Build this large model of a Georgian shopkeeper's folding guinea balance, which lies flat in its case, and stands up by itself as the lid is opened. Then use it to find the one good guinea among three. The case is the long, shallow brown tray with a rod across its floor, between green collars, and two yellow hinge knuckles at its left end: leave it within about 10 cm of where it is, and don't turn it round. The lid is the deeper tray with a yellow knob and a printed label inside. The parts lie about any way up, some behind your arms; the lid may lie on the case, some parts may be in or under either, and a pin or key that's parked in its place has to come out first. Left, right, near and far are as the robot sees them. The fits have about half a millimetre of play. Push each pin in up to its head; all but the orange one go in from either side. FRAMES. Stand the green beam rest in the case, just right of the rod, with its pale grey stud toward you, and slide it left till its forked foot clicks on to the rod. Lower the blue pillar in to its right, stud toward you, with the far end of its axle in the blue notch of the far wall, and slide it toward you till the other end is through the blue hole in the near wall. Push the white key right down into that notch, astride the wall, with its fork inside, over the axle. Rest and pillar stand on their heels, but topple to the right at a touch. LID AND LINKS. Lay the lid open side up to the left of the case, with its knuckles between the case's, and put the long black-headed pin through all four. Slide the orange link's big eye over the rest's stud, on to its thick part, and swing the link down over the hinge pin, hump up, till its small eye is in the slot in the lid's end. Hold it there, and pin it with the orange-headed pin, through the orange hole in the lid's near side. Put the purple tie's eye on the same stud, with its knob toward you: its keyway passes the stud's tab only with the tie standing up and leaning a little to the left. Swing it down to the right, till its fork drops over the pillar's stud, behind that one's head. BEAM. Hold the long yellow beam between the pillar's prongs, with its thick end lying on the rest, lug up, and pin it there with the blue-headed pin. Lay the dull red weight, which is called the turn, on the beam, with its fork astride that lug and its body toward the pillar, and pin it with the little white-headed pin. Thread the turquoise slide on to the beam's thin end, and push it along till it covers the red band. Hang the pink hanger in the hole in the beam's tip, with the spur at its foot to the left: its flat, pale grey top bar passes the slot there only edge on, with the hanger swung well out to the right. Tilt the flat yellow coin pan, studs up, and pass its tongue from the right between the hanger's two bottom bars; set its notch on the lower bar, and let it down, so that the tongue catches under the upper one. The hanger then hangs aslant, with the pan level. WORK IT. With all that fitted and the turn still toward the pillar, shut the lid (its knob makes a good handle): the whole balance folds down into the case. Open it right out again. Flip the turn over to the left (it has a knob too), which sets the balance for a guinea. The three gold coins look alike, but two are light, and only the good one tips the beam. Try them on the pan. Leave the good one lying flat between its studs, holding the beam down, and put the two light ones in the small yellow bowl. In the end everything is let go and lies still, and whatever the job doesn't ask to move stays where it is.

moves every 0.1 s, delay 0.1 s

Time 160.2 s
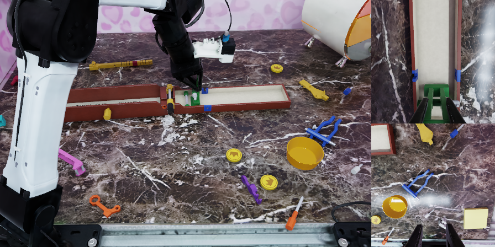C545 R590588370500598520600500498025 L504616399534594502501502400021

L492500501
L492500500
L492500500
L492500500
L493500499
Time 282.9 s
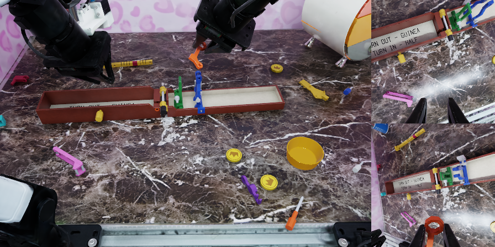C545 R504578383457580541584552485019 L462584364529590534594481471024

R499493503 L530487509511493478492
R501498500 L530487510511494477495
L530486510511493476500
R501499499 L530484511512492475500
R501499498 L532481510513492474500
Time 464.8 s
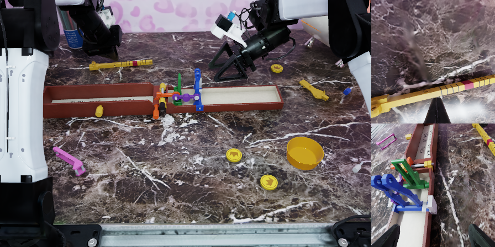C545 R513619415415549482493523597078 L447624442521592534598480492000

L505512502
L505513501
L505512502
L504509504
L502500503
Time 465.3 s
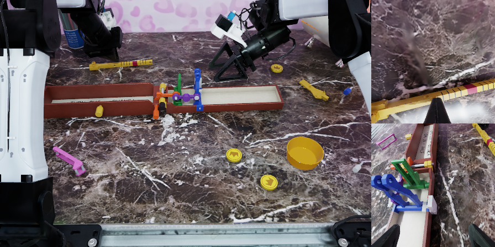C545 R513619415415549482493523597078 L447626444521592534598480492000

L500493499
L499486493498500500516
L500480488497500500516
L499471487497500500540
L498461488499500500530
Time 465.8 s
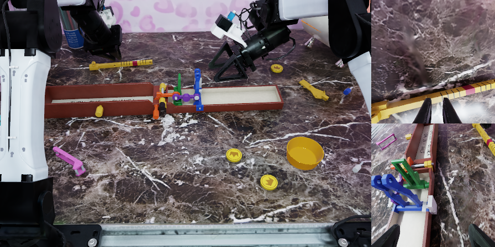C545 R513619415415549482493523597078 L447624443521592532598480493029

L498462491501500500516
L498469493
L499479494
L500487495
L500488495
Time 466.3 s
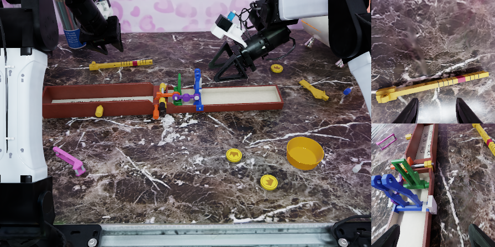C545 R513619415415549482493523597078 L446618442521592532598480493045

L500488496
L500488497
L500490498
L500494499
hold
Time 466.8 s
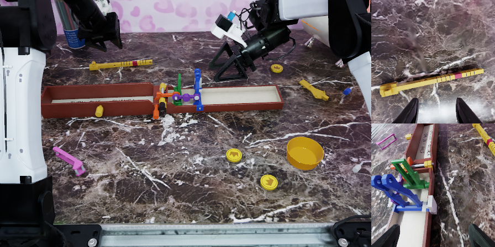C545 R513619415415549482493523597078 L446613441521592534598480492045

L500504499
L500504499
L500504500
L500504500
L500504500
L500504500
L500504500
L500504500
L500504500
L502506499500500500495
L504508498500500500495
L504508498500500500490
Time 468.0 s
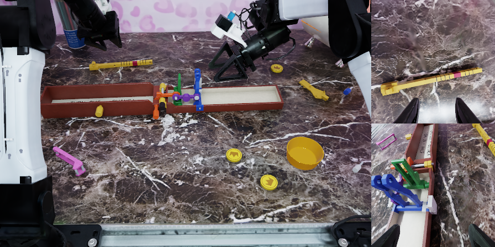C545 R513619415415549482493523597078 L446615440521592533598480493041

L504506499501500500490
L505503501503500501490
L505502501503500500490
L504497502503500500490
L503491504504500500490
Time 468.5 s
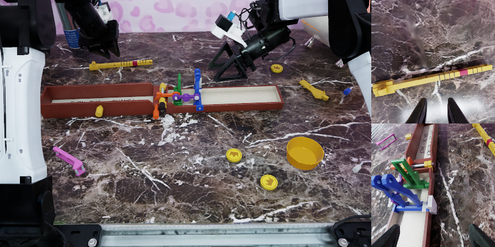C545 R513619415415549482493523597078 L446619439521593531598480493022

L505490504504500500490
L505490503504500500491
L505491503504500501493
L503491502503500501495
L501492503502500501495
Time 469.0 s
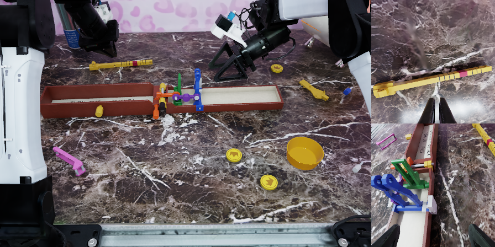C545 R513619415415549482493523597078 L446618440521592533598480492004

L501495502
hold
hold
hold
hold
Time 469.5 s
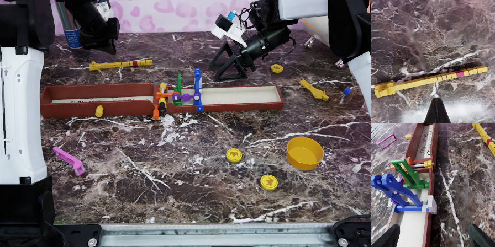C545 R513619415415549482493523597078 L447617440521592534598481492000

hold
hold
L500503498
L500503498
L500503498
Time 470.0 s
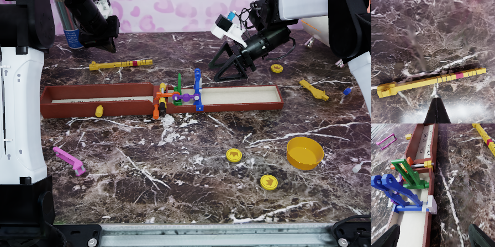C545 R513619415415549482493523597078 L447616440520592534598481492000

L500503499
L500503499
L500503499
L501511501
L503519503499500499500
L504526505
L505532507
L505535505
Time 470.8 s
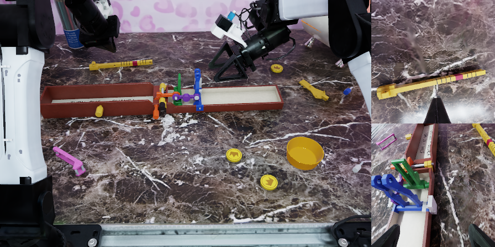C545 R513619415415549482493523597078 L447617442521591536598481492000

L504533503497500499500
L503527502
L502524502
L502524501
L503525501
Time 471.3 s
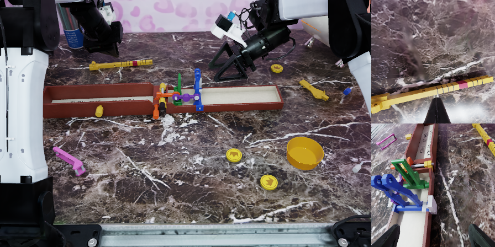C545 R513619415415549482493523597078 L448622443521591536598481493000

L502523502
L502522503
L499513501
L497503499
L495491496499500500516
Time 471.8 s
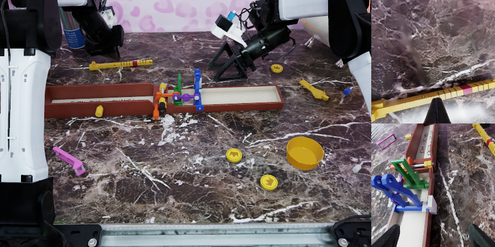C545 R513619415415549482493523597078 L448624443521592534598481493000

L495482493499500500516
L496472493500500499540
L494462493501500499530
L495465497502501499516
L495475498
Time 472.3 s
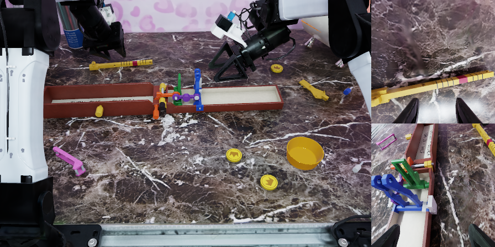C545 R513619415415549482493523597078 L448618441521592532598480493045

L495488498
L496496497
L496496498
L496495499
L497495500
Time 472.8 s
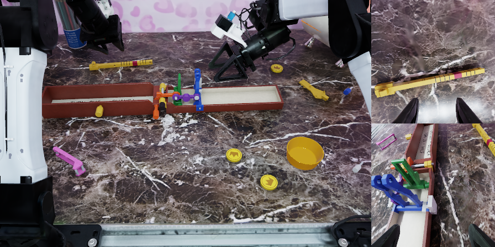C545 R513619415415549482493523597078 L447616440521592532598480493045

L498495500
L500495501
L501496501
L501497500
hold
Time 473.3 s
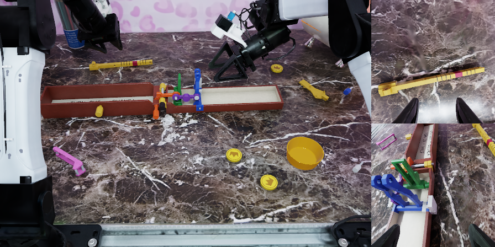C545 R513619415415549482493523597078 L446615440522592533598480492045

hold
hold
hold
hold
L499502500502506501500
L496503500504513502500
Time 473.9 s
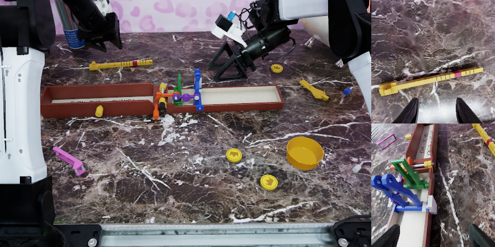C545 R513619415415549482493523597078 L447614441522592533598480491045

L495504500506519503495
L493505500506521503495
L494505501507522503490
L495504502507523503493
L497506501507523503493
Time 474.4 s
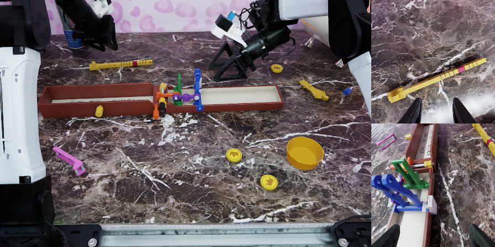C545 R513619415415549482493523597078 L444614440527590533593484468034

L497507500507523503500
L497508500506523503493
L497509500506523503494
L496510500505523503494
L497511500505524502500
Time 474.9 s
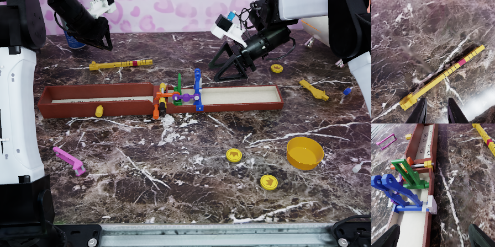C545 R513619415415549482493523597078 L441613440532588534582492444025

L496513500504525502500
L496519498503526502500
L497525496502526502500
L498527493501526502500
L498525494501527502500
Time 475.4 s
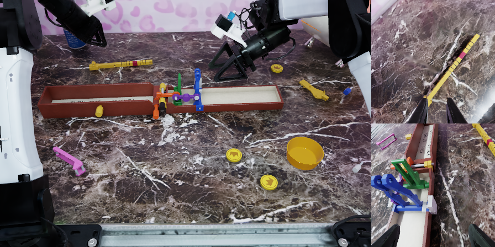C545 R513619415415549482493523597078 L438612441538587533563502422024

L498523495502527502500
L497523495502527502500
L498524492501527502500
L498525492500527501500
L498525491500526501500
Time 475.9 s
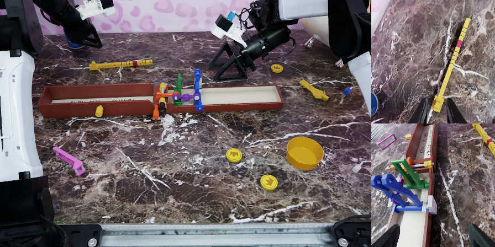C545 R513619415415549482493523597078 L435612443542586530536515408024

L498526489499526501500
L498526487499526501500
L500525488497520499500
L503525486494513498500
L505524486492507497500
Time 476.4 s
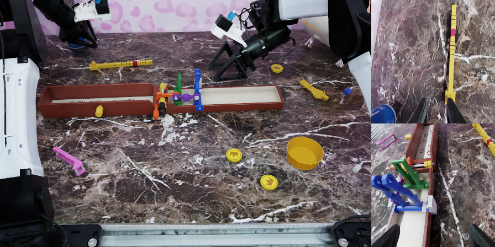C545 R513619415415549482493523597078 L432613444544586525510523403024

L506523488492503496500
L505522491493502496500
L505522493493501496500
L504522493493501497500
L502516495495500498500
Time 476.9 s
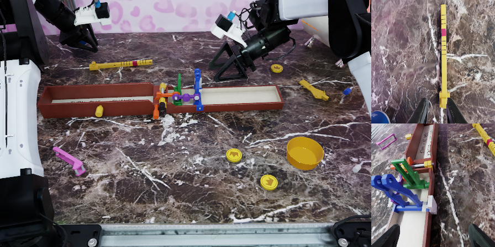C545 R513619415415549482493523597078 L433617441547586519507518402024

L501505498
L501496500
L500495500
L500495501
L499491503
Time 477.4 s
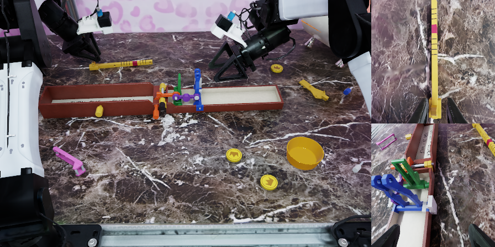C545 R513619415415549482493523597078 L434621440548586515507513401024

L499491504
L499491503
L499492502
L499492502
L500495501
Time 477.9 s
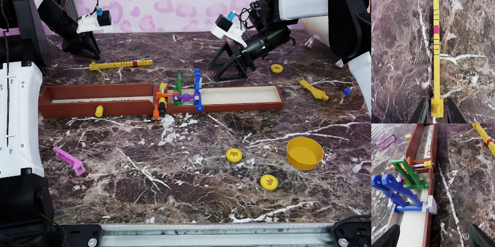C545 R513619415415549482493523597078 L434619441548586517507516402024

hold
hold
L500502499
L500502499
hold
hold
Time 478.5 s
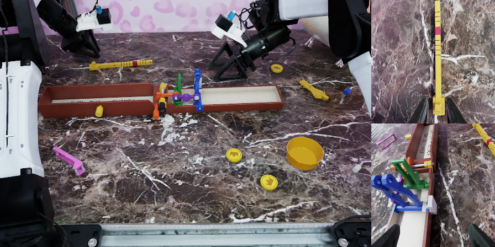C545 R513619415415549482493523597078 L434619441548586517507516402024

hold
L503507501
L507513501
L509517502
L509516504502500501500
L507509507504500501500
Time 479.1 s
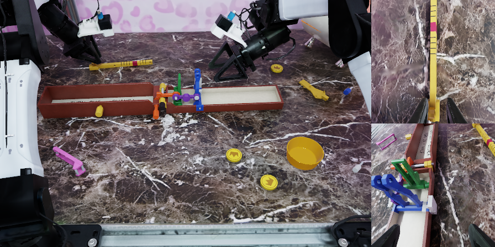C545 R513619415415549482493523597078 L434624439548586516508513401024

L507505507504500501500
L507503509504500501500
L506503507503500501500
L507506505
L508507504
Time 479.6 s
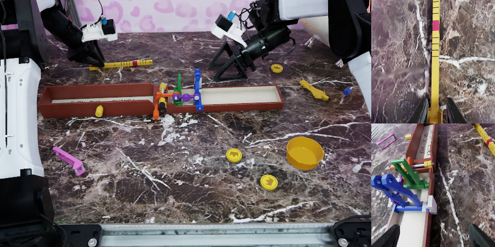C545 R513619415415549482493523597078 L436627441548586518509516402024

L507505503
L507504503
L506505502
L505503502
L505502502
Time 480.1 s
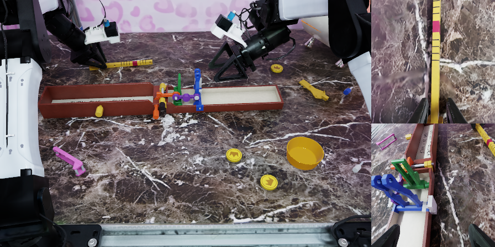C545 R513619415415549482493523597078 L437628441548586519509517402024

L504502501
L504502501
L504502501
L504502501
L503502501
L502502501
L499502501
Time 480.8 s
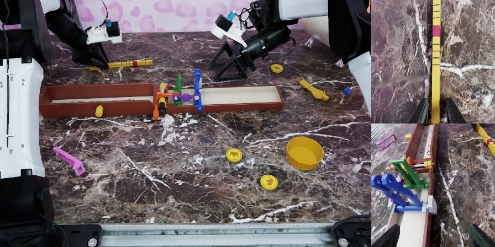C545 R513619415415549482493523597078 L438628441548586519508517402024

L498502501
L498502501
L498502501
L499502500
L499503500
